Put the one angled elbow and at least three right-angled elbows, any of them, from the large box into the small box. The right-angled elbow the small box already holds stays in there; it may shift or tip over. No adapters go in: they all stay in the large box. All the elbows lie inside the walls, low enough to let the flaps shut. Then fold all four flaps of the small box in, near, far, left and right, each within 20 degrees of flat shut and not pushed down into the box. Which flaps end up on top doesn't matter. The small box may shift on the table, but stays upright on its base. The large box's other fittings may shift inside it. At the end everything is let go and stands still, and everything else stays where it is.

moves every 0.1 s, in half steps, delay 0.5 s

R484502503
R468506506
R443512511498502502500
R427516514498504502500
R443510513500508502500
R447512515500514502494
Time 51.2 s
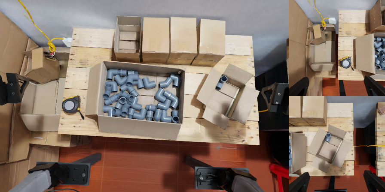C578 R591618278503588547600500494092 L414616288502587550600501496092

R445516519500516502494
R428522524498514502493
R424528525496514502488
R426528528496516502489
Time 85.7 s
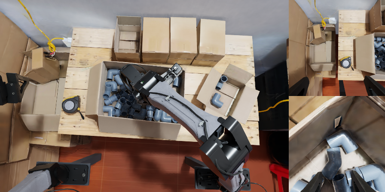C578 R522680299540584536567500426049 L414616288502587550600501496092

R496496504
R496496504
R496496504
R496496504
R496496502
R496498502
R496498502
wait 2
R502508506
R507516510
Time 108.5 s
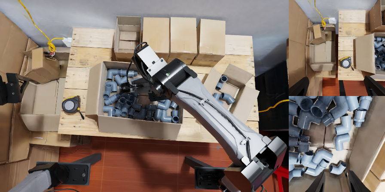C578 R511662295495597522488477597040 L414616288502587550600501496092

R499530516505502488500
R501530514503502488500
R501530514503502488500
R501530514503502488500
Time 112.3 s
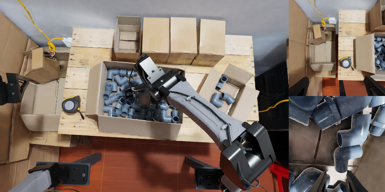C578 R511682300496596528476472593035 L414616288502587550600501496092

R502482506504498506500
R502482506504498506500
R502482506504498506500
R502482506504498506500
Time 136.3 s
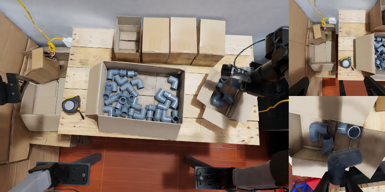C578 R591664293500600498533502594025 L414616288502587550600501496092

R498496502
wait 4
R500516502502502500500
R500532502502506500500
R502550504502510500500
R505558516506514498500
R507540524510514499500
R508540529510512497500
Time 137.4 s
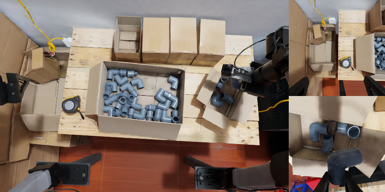C578 R591663293500600498533502594025 L414616288502587550600501496092

R508540531510510497500
R508546527508510498500
R509536525508508498500
R509536525508508498500
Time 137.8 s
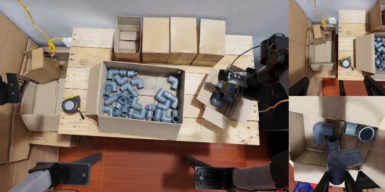C578 R590670289499600494535506594025 L414616288502587550600501496092

R509536525506506498500
R509538523504506498500
R509532523504506498500
R509536521504506500500
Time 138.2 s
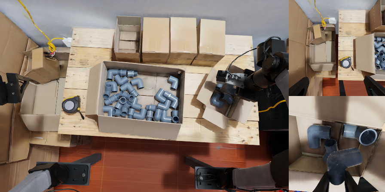C578 R590673290499600496537504593025 L414616288502587550600501496092

R511540519502506500500
R511544519500506500500
R511540519
R507538516
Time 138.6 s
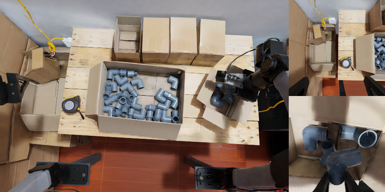C578 R590675291500600498537502593025 L414616288502587550600501496092

R507532514
R507530514
R507530514
R507530514
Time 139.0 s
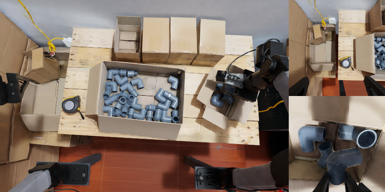C578 R591677291500600499538501593025 L414616288502587550600501496092

R505530514
R505530514
R505526512
R503518510
R504518508
R504518508
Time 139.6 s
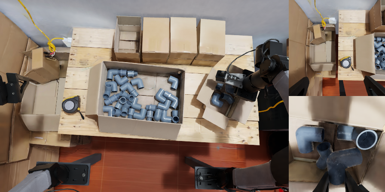C578 R591678292500600499538501593025 L414616288502587550600501496092

R504518508
R504518508
R504518508
R504518508
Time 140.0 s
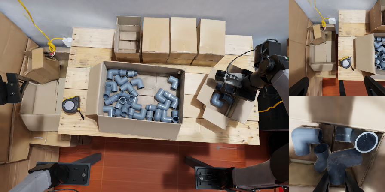C578 R591679292500600499538501593025 L414616288502587550600501496092

R504516506
R504510504
R502504502
hold
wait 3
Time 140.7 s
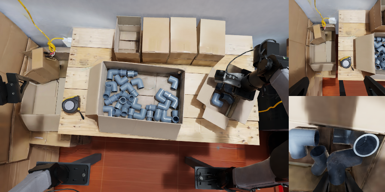C578 R592681293499600498539502592025 L414616288502587550600501496092

R500498498500500500514
R500498500500500500508
hold
hold
hold
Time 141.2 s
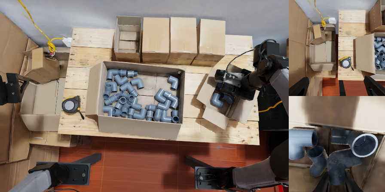C578 R592681294500600499539501592025 L414616288502587550600501496092

hold
hold
R500468502504500498500
R500438504506500498500
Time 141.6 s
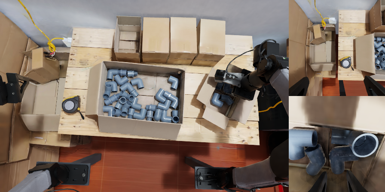C578 R592681294500600499539501592034 L414616288502587550600501496092

R496410502508504498500
R492384500510508499500
R461376484512522501500
R432376470512534505500
R410400458508540508500
R402418460505544512500
R428442466503540510500
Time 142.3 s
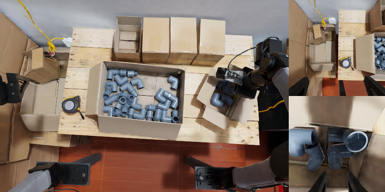C578 R592677295500600501541500591034 L414616288502587550600501496092

R430450470501544512500
R426452469501548514500
R412450469501552516500
R408446470501554518500
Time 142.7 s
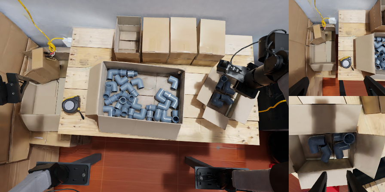C578 R584663293499600507553494584034 L414616288502587550600501496092

R412450471497556518500
R413454473495558518500
R415464473489558515504
R413472473485558513500
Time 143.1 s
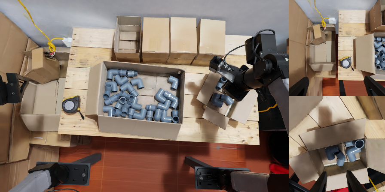C578 R573659290496600507570498572034 L414616288502587550600501496092

R413476473481558513505
R413482473479558511500
R411486473475556509500
R410486470474556506500
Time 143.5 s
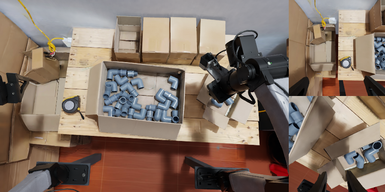C578 R559657287490599505585505552034 L414616288502587550600501496092

R410490470474554502500
R412494467474552500500
R434496470478540499500
R445498475480534497500
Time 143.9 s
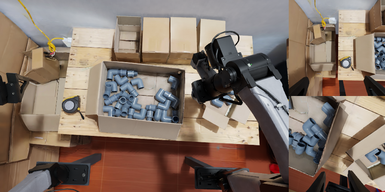C578 R545655284485599501595514528039 L414616288502587550600501496092

R455500479484528495500
R455502479486522495500
R459502477488518495500
R469498482490514495500
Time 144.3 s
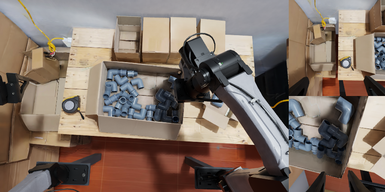C578 R531656281483598493598517503039 L414616288502587550600501496092

R477498487492512498500
R483498489494508498500
R485502487494506498500
R483504489494504496500
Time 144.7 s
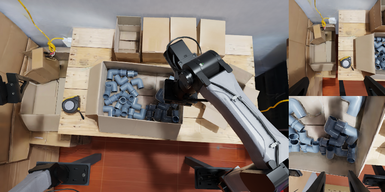C578 R524658279483598488598515488039 L414616288502587550600501496092

R483508489496502496500
R485506491
R488500493
R490498495
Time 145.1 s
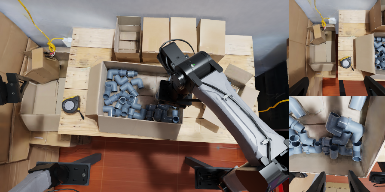C578 R521660278484598486597514481039 L414616288502587550600501496092

R492498496
R492498496
R492498496
R492498496
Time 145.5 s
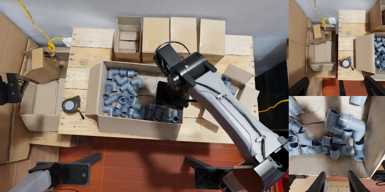C578 R519661277485597484597512479039 L414616288502587550600501496092

R492498496
R492498498
R496498500
hold
R500498504
R500498504
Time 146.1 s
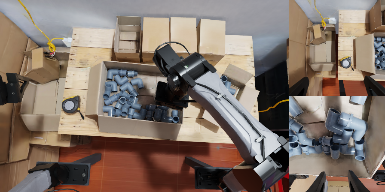C578 R519661277485597484597511479039 L414616288502587550600501496092

R500498504
R500498504
R500498504
R500498504
R500498504
R500498504
R500496504
R500496502
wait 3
R498514498
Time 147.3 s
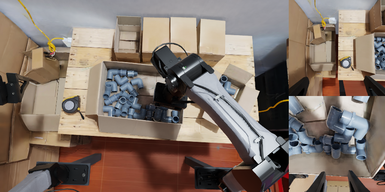C578 R518661276485597483597511479039 L414616288502587550600501496092

R494530494500502498500
R492542492
R495550490500504496500
R494544494
R494538498
R498528500
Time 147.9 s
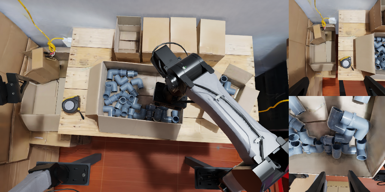C578 R518661276485598484597512479039 L414616288502587550600501496092

R500526500
R502526498
R502530496502500496500
R502532494
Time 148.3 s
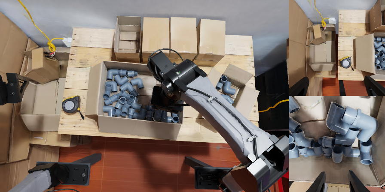C578 R516667275485597483597511478039 L414616288502587550600501496092

R502530496
R504524498
R506518498
R506516496
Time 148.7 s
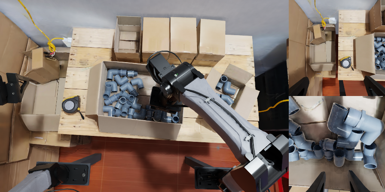C578 R515669275485598484597512478039 L414616288502587550600501496092

R508516496
R508516494
R508516494
R508516494
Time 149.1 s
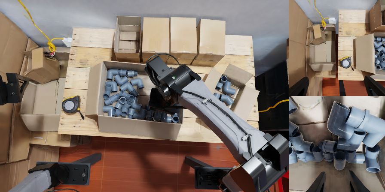C578 R514671274485598485597512478039 L414616288502587550600501496092

R508516494
R508516494
R508516494
R508512496
R504506498
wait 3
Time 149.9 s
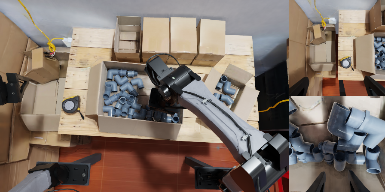C578 R515672274485598485597511478039 L414616288502587550600501496092

R500512498
R500522498
R498526498
R496526500
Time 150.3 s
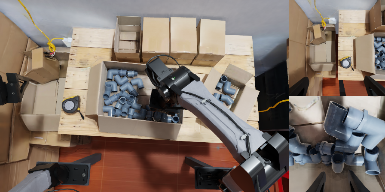C578 R515673274486598485597510478039 L414616288502587550600501496092

R496518504
R496518504
R496516502
R496516500
R496518500
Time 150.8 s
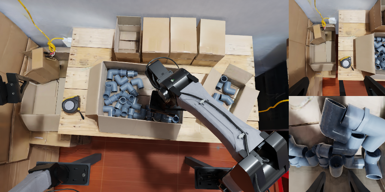C578 R516676273487598484597510478039 L414616288502587550600501496092

R496520500
R498516500
R498510500
R498506502
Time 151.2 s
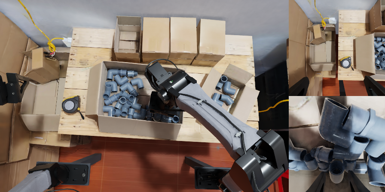C578 R515679273486598485597510478039 L414616288502587550600501496092

R498506502
R498506502
R498506502
R500506502
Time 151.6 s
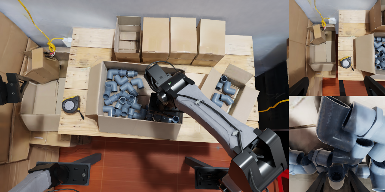C578 R515681273487598485597510478039 L414616288502587550600501496092

R500506502
R500504502
R500504502
R500504502
R500504502
R500506502
R500504502
R500504500
R500504500
R500504500500500500494
R500504500500500500494
R500504500500500498488
R500504500498500498488
R502502498498502498488
R502498498500502500488
R502498498498500500494
R502500498498500500494
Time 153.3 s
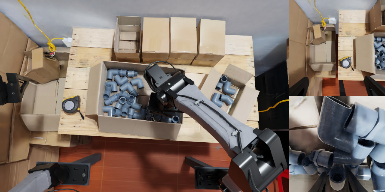C578 R515681273486598485597510478032 L414616288502587550600501496092

R502498498500500500494
R502498498500500500504
hold
hold
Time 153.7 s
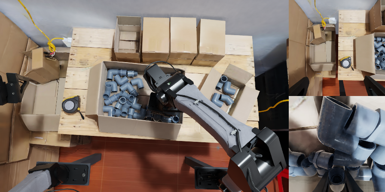C578 R515682273487598485597510478026 L414616288502587550600501496092

R500466502
R500434508502500502500
R503398510506502504500
R507370512508502506500
R536356506512508505500
R558342502514510505500
R558372496512510505500
R572396494510510501500
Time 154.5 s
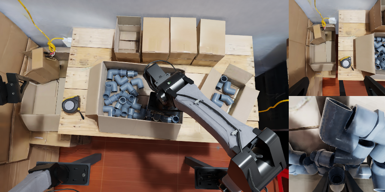C578 R514679274486598486597511478026 L414616288502587550600501496092

R583424487506510496500
R593430486506510494500
R603432486508510494500
R607440482508510494500
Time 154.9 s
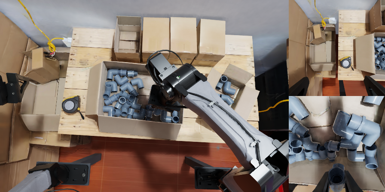C578 R515664277482598493596516476026 L414616288502587550600501496092

R609450481508508492500
R609462481507508490500
R607466482507506488500
R605470482507506488500
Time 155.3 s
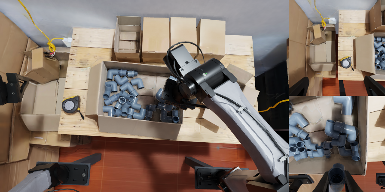C578 R525655279482598499594517469026 L414616288502587550600501496092

R605476482505506488500
R606482478503506486500
R604486478501506486500
R599494482499504488500
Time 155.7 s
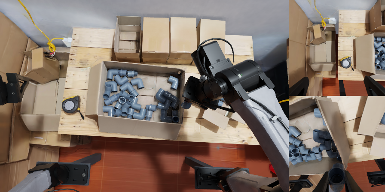C578 R540650280485599504591516461026 L414616288502587550600501496092

R597500486497502488500
R593504488497502490500
R567498488498498492500
R555504491496496494500
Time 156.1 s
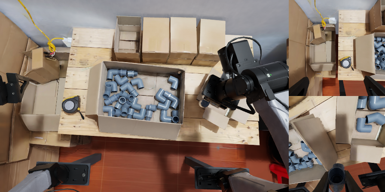C578 R555650281491599507588511454026 L414616288502587550600501496092

R546510495496494496500
R546516495496496496500
R544518497496498496500
R536514502498496496500
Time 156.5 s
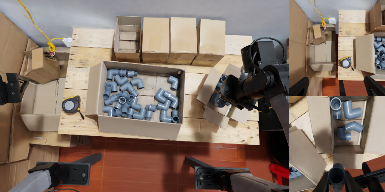C578 R570653281496600505585506448026 L414616288502587550600501496092

R526504504
R522504503
R518506501500496498500
R518508501
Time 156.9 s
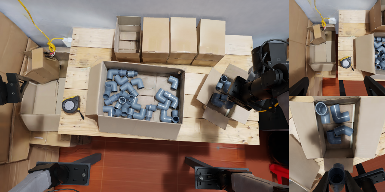C578 R577656280498600501585503447026 L414616288502587550600501496092

R518510501
R518510501500498498500
R518506501
R514500503
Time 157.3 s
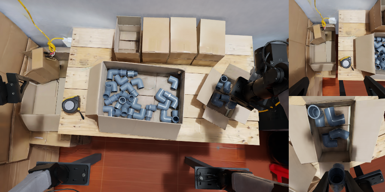C578 R580659280499600500585501447026 L414616288502587550600501496092

R512496501
R510492501
R510492499
R510492499
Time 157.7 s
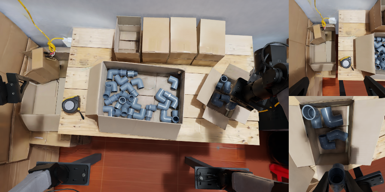C578 R581661280499600498585500447026 L414616288502587550600501496092

R510492499
R510492499
R510492499
R510492499
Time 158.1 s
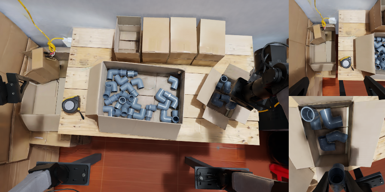C578 R581662280499600499585500447026 L414616288502587550600501496092

R508492498
R504492498
R502492498
R500494498
R500494500
R500494500
R500492500
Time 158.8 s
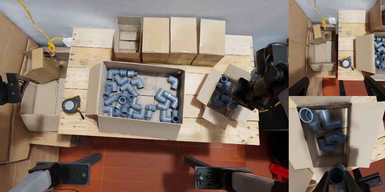C578 R582662280499600499585500447026 L414616288502587550600501496092

R500494500
R500494500
R500492500
R500494500
R500510500
R500528500
R500548498
R500556502
R502538508
R501534514506502500500
R501534514506502500500
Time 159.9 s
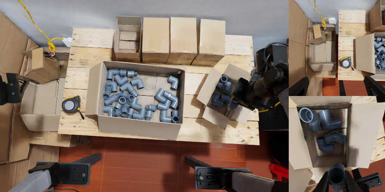C578 R582663280500600498586500448026 L414616288502587550600501496092

R501540510
R500532508
R502526508
R502524506
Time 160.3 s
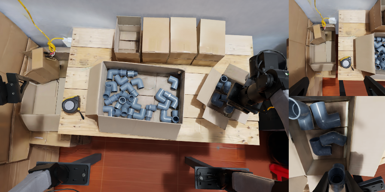C578 R582670278499600497586499448026 L414616288502587550600501496092

R502526502
R500522500
R498522502
R494522502
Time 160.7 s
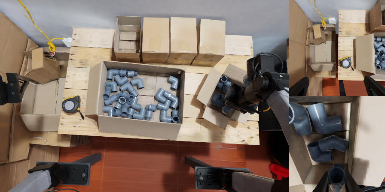C578 R583675279499600498585499448026 L414616288502587550600501496092

R492522500
R492518500
R494512502
R496510502
